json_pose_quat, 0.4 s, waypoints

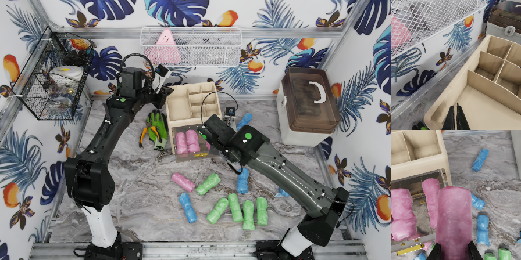R 312 -85 280, 61 -7 -79, -12 -99 0, 26. L 532 113 296, 63 -64 -44, -73 -69 -4, 5. Camera -86 26 944, 56 -1 -83, -1 -100 1
{"right": {"position": [0.312, -0.085, 0.280], "rotation": [0.020, 0.943, -0.057, 0.327], "gripper": 0.026}, "left": {"position": [0.532, 0.113, 0.296], "rotation": [0.195, 0.774, -0.346, 0.493], "gripper": 0.005}}

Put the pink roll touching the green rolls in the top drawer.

{"right": {"position": [0.336, -0.034, 0.281], "rotation": [0.002, 0.952, 0.039, 0.305], "gripper": 0.021}, "left": {"position": [0.526, 0.116, 0.270], "rotation": [0.197, 0.802, -0.335, 0.453]}}
